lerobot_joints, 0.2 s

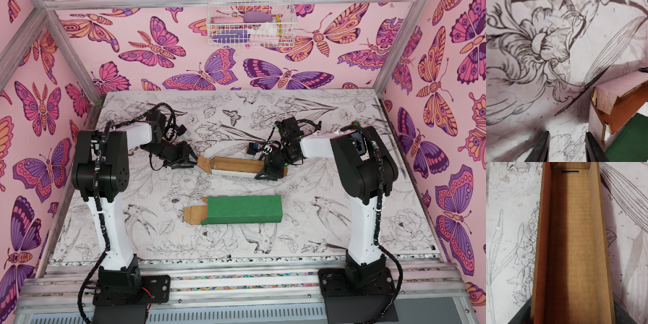R joints 21 118 68 -16 -35 -54, 370 -62 14, 10 65 -75, 99 -15 1, 54. L joints -5 123 80 -40 40 -3, 397 157 24, 3 -66 -75, -10 -75 65, 33. Camera -156 9 877, 54 -2 -84, -4 -100 0
{"right_j1.pos": 20.9, "right_j2.pos": 117.6, "right_j3.pos": 67.6, "right_j4.pos": -16.2, "right_j5.pos": -34.5, "right_j6.pos": -54.0, "right_grip.pos": 59, "left_j1.pos": -5.4, "left_j2.pos": 123.1, "left_j3.pos": 80.2, "left_j4.pos": -40.2, "left_j5.pos": 40.1, "left_j6.pos": -2.5, "left_grip.pos": 36}

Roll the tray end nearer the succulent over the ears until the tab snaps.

{"right_j1.pos": 21.9, "right_j2.pos": 118.1, "right_j3.pos": 68.1, "right_j4.pos": -16.8, "right_j5.pos": -34.4, "right_j6.pos": -55.3, "right_grip.pos": 55, "left_j1.pos": -6.5, "left_j2.pos": 120.0, "left_j3.pos": 80.4, "left_j4.pos": -40.4, "left_j5.pos": 39.1, "left_j6.pos": -4.4, "left_grip.pos": 36}
